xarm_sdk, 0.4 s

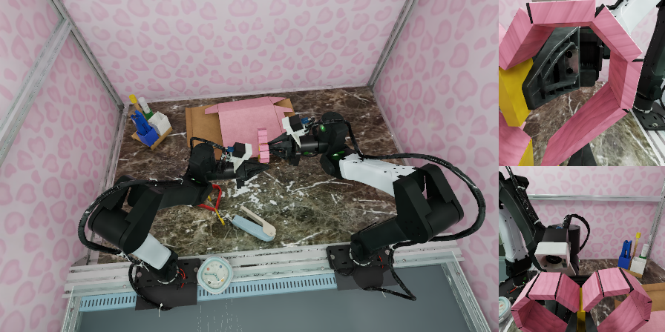R 265 -27 257, 2 100 0, 100 -2 0, 5. L 234 -23 201, 0 -100 -2, -100 0 1, 0. Camera -164 39 869, 52 -2 -85, -8 -100 -3
right.set_servo_cartesian([265.0, -27.2, 257.2, 165.8, -89.7, 103.2])
right.set_gripper_position(51)
left.set_servo_cartesian([234.3, -23.1, 201.0, 146.4, -88.5, -56.6])
left.set_gripper_position(0)

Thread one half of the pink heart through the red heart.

right.set_servo_cartesian([262.6, -27.2, 256.9, 201.5, -89.6, 68.1])
right.set_gripper_position(0)
left.set_servo_cartesian([219.9, 20.6, 212.6, -72.8, -88.0, -196.9])
